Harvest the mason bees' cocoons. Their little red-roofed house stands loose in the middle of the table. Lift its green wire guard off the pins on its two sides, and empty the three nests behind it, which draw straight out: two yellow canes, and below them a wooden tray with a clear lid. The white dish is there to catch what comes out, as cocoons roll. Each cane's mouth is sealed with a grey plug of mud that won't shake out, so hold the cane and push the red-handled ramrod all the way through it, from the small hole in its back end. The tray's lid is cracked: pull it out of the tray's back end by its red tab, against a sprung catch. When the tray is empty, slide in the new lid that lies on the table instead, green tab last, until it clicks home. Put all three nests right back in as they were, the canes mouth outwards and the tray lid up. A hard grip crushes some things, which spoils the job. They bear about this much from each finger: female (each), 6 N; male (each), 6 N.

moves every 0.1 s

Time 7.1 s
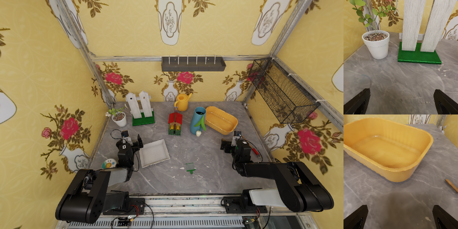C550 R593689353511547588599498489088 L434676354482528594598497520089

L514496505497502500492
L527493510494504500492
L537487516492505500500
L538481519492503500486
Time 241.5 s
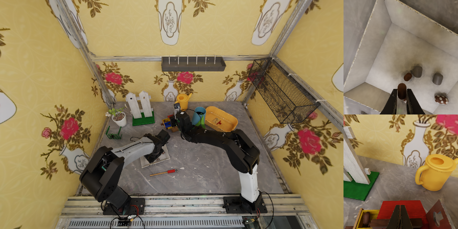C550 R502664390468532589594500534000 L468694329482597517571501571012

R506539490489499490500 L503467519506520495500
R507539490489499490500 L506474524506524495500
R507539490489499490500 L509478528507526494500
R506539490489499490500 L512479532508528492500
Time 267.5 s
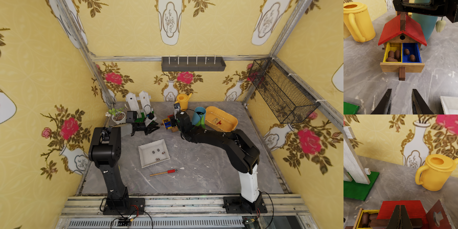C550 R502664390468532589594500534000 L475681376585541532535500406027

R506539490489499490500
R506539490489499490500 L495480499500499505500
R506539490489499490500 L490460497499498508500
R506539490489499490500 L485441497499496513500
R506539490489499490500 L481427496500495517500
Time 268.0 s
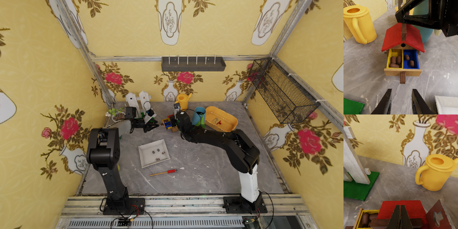C550 R502664390468532589594500534000 L474672377583546532535501406027

R506539490489499490500 L481434497498494521500
R506539490489499490500 L481452497493493523500
R506539490489499490500 L490494499488494523500
R506539490489499490500 L500525500485496521500
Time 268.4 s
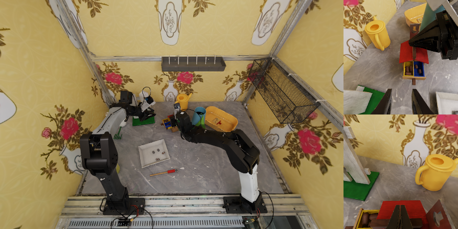C550 R502664390468532589594500534000 L471653381573558537539509408027

R506539490489499490500 L506544500484498518500
R507539490489499490500 L512552500484499518500
R506539490489499490500 L513542501488500518500
R506539490489499490500 L514528502492500517500
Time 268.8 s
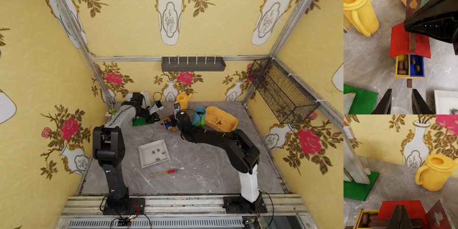C550 R502664390468532589594500534000 L479667382564572525536501407027

R506539490489499490500 L509516502495500513500
R506539490489499490500 L505514499495499513500
R506539490489499490500 L503512498495498512500
R506539490489499490500 L503512498495498512500
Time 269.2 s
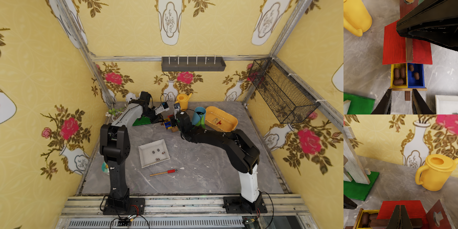C550 R502664390468532589594500534000 L484671382558579521533501406027

R506539490489499490500 L503511497495498511500
R506539490489499490500 L501511497496498510500
R506539490489499490500 L497511498497498508500
R507539490489499490500 L494511500498498506500
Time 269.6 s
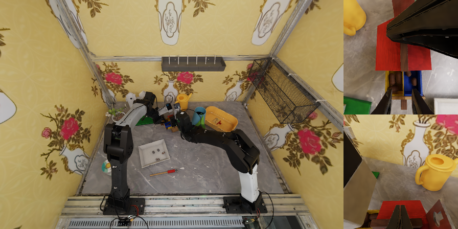C550 R502664390468532589594500534000 L487673381554582519532500405027

R507539490489499490500 L494511501498498505500
R506539490489499490500 L494509501499498505500
R506539490489499490500 L494506501499498504500
R506539490489499490500 L494504501499498504500
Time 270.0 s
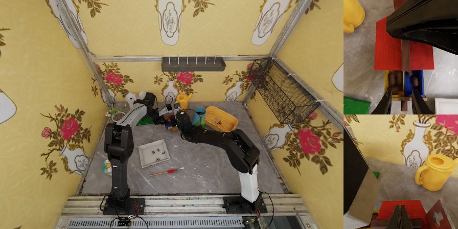C550 R502664390468532589594500534000 L486675381553583518533500406027

R506539490489499490500 L495504501499498504500
R506539490489499490500 L495504501500498504500
R506539490489499490500 L495503501500498504500
R506539490489499490500 L496502500500499503500
R506539490489499490500 L496501500
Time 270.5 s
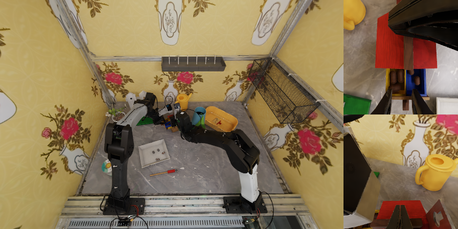C550 R502664390468532589594500534000 L486676382551584519534501406027

R506539490489499490500 L498501499
R506539490489499490500
R506539490489499490500
R506539490489499490500
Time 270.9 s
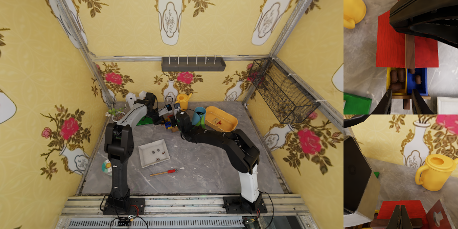C550 R502664390468532589594500534000 L485676382550585519534501406027

R506539490489499490500
R506539490489499490500 L498498500496497498500
R506539490489499490500 L497496501492495496500
R506539490489499490500 L498495501489493493500
R506539490489499490500 L499495500486492491500
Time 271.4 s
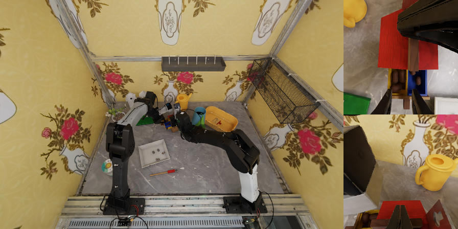C550 R502664390468532589594500534000 L486675383550585517537497407027

R506539490489499490500 L498496497484491490500
R506539490489499490500 L498495497484490490500
R507539490489499490500 L500498496487493492500
R506539490489499490500 L503501496491496493500
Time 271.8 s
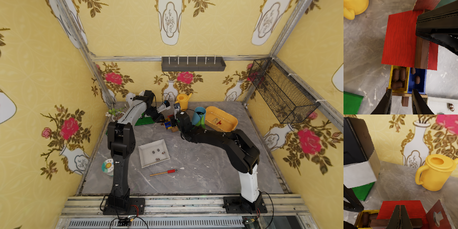C550 R502664390468532589594500534000 L485674383554583511544483412027

R506539490489499490500 L505504497494498495500
R506539490489499490500 L506506498496499496500
R506539490489499490500 L505504499498499496500
R506539490489499490500 L505503498498500497500
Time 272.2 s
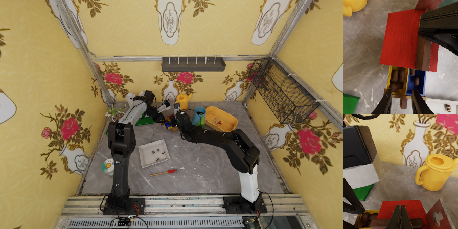C550 R502664390468532589594500534000 L485675383555583510546480413027

R506539490489499490500 L504503499498500497500
R506539490489499490500 L503503499498500497500
R506539490489499490500 L503502499499500497500
R506539490489499490500 L503502499499500497500
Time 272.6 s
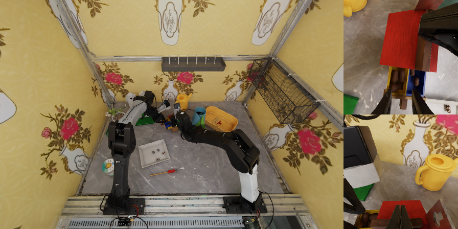C550 R502664390468532589594500534000 L485675383556583509546479414027

R507539490489499490500 L503502499499500497500
R507539490489499490500 L502502499
R506539490489499490500 L501502499
R506539490489499490500
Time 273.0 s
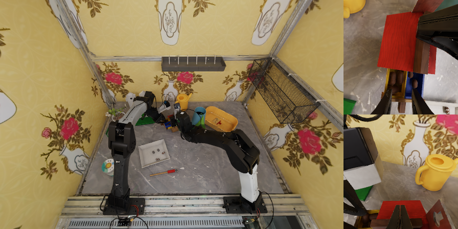C550 R502664390468532589594500534000 L486675382558581509545477414027

R506539490489499490500
R506539490489499490500
R506539490489499490500
R506539490489499490500
R506539490489499490500 L498501499
R506539490489499490500 L498502500
R506539490489499490500 L498502499
R506539490489499490500 L498502499
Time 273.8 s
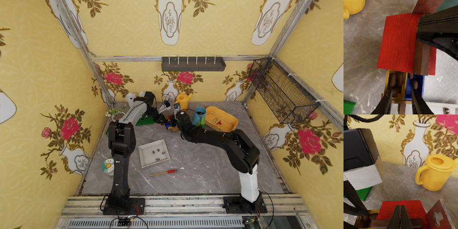C550 R502664390468532589594500534000 L487676383559581509545477413027

R506539490489499490500 L498502499
R506539490489499490500 L498501499
R506539490489499490500 L498501499
R506539490489499490500 L498501499
R506539490489499490500 L498501499
R507539490489499490500 L498501500
R506539490489499490500 L498501500
R506539490489499490500
R506539490489499490500
R506539490489499490500
R506539490489499490500
R506539490489499490500
R506538490489499490500 L501501499
R506539490489499490500 L503500498500501501500
R506539490489499490500 L505501497500502501507
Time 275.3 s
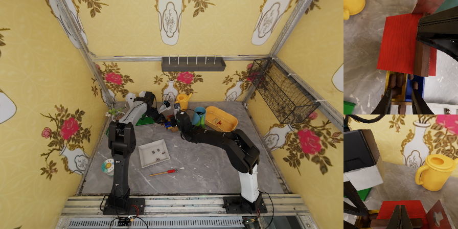C550 R502664390468532589594500534000 L487676383559581509544478413028

R506539490489499490500 L506501496499502501507
R506539490489499490500 L506501497499502501511
R506539490489499490500 L506501496499502500508
R507539490489499490500 L505501497
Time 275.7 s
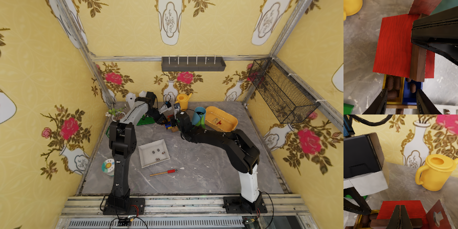C550 R502664390468532589594500534000 L488676382558581509544478413040

R506539490489499490500 L504501497
R506539490489499490500 L501496498
R506539490489499490500 L499491498
R506539490489499490500 L498486498
R506539490489499490500 L499482497
R506539490489499490500 L502483498
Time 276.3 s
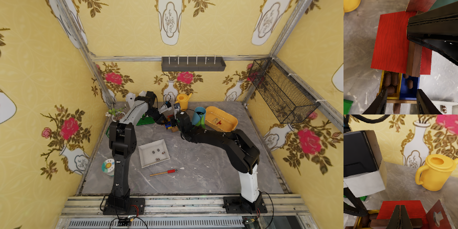C550 R502664390468532589594500534000 L487675381556583507544477413040

R506539490489499490500 L503486501502502498500
R506539490489499490500 L504488502502501497500
R506539490489499490500 L505488504503502497500
R507539490489499490500 L505488504503502496500
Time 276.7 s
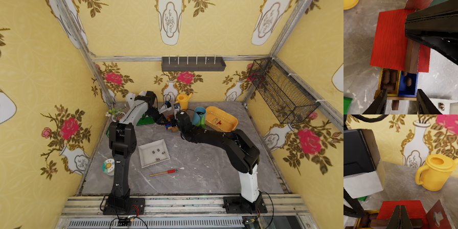C550 R502664390468532589594500534000 L487674380555583506545477414040

R507539490489499490500 L505488504503502496500
R506539490489499490500 L505489504503501496500
R506539489489499490500 L505492503502501497500
R506539490489499490500 L504495501501501497500
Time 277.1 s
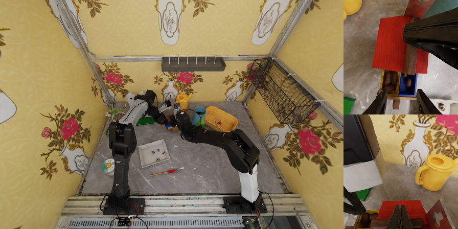C550 R502664390468532589594500534000 L488672381556582507544478413040

R506539490489499490500 L503496501
R506539490489499490500 L502498500
R506539490489499490500
R506539490489499490500
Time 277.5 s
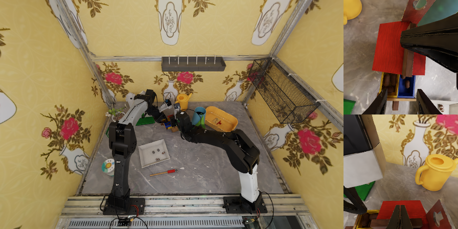C550 R502664390468532589594500534000 L488671381558581507543478412040

R507539490489499490500
R506539490489499490500
R506539490489499490500
R506539490489499490500
R507539490489499490500
R506539490489499490500 L489496500504498495500
R506539490489499490500 L478491499508497490500
R506538490489499490500 L470487497513496485500
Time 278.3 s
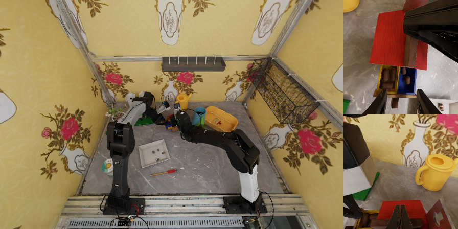C550 R502664390468532589594500534000 L485674379562578507543474414040

R506539490489499490500 L470474500520495482500
R506539490489499490500 L476478496524498483484
R506539490489499490500 L485485492528502484484
R506539490489499490500 L490500491528507485491
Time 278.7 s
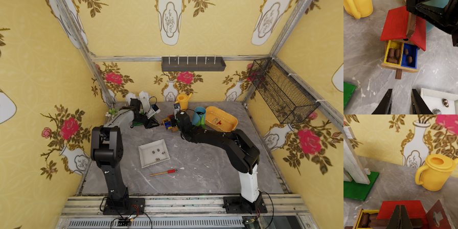C550 R502664390468532589594500534000 L475673375571568520545478413025

R506539490489499490500 L491509494527508487500
R506539490489499490500 L492509500525508489500
R506539490489499490500 L493507504523506489500
R506539490489499490500 L496503508522506488500
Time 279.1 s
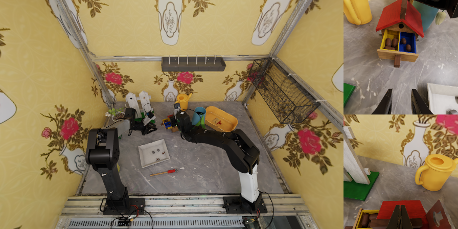C550 R502664390468532589594500534000 L471680372580554528538490408025

R506539490489499490500 L497505508519505488500
R506539490489499490500 L499506506513504491500
R506539490489499490500 L505504503508503494500
R506539490489499490500 L509499502506502497500
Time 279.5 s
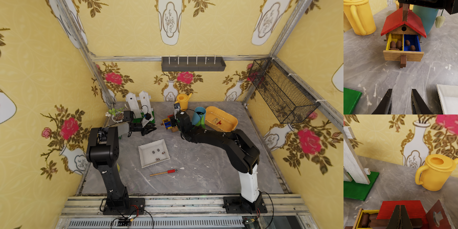C550 R502664390468532589594500534000 L470682375584544531536498407025

R506539490489499490500 L512498501504502498500
R506539490489499490500 L512501500
R506539490489499490500 L514503499
R506539490489499490500 L514504499
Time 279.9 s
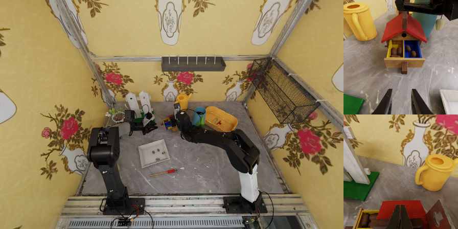C550 R502664390468532589594500534000 L473680376585542532534501406025

R506539490489499490500 L511504499
R506539490489499490500 L507505499
R506539490489499490500 L505505498
R507539490489499490500 L503506498
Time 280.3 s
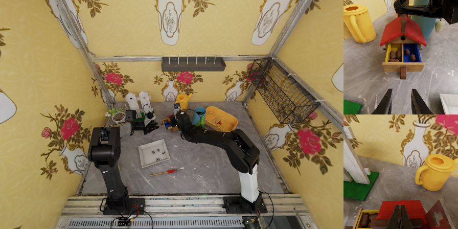C550 R502664390468532589594500534000 L474680377585541531534501406025

R507539490489499490500 L503506498
R506539490489499490500 L503506497
R506539490489499490500 L503506497
R506539490489499490500 L503506497
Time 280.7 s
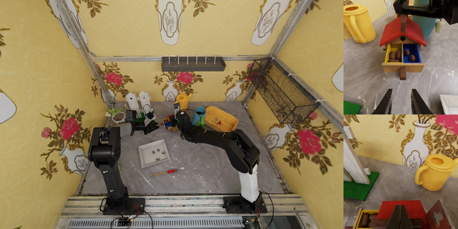C550 R502664390468532589594500534000 L475680376586541531534501406025

R506539490489499490500 L501505498
R506539490489499490500 L500503500
R506539490489499490500 L499502500
R506539490489499490500
